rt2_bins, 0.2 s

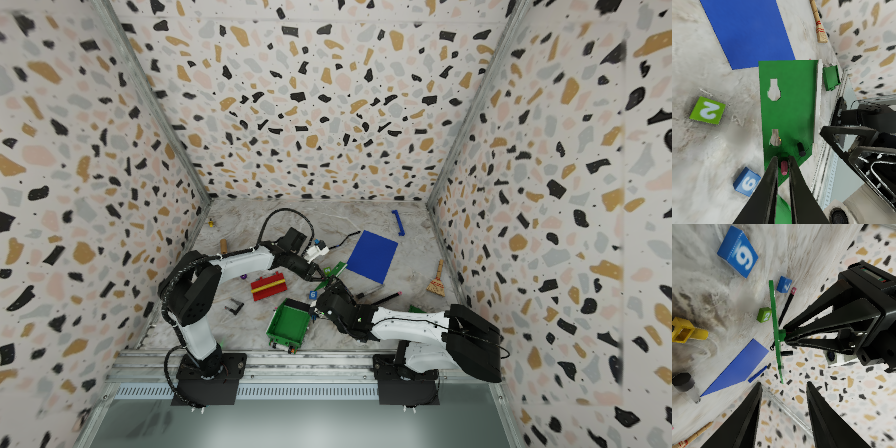R 233 -82 124, 88 14 -45, 31 56 77, 46. L 262 -34 96, -11 -76 -64, -61 -45 65, 13. Camera -133 -52 872, 64 -3 -76, 0 -100 4

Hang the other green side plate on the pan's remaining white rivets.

0 132 126 129 122 127 126 129 128 128 128 129 128 128 255
